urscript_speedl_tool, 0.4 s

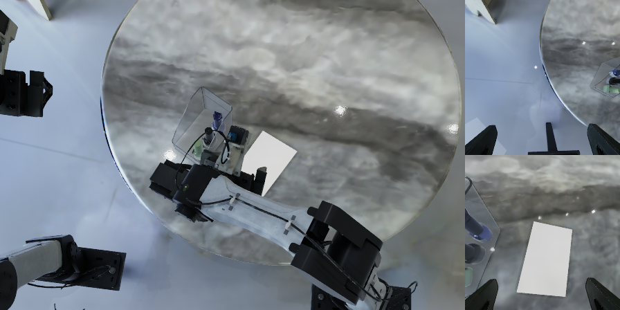R 23 852 235, 42 69 59, 89 -19 -41, 91. L -350 631 306, 7 88 48, 99 0 -14, 92. Camera 957, 0 96 29, 100 0 0

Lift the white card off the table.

speedl(in_tool([-0.076, 0.002, 0.061, 0.02, 0.11, 0.12]), a=5) # right
rq_move(1) # right
speedl(in_tool([0.000, 0.000, 0.000, 0.00, 0.00, 0.00]), a=5) # left
rq_move(0) # left
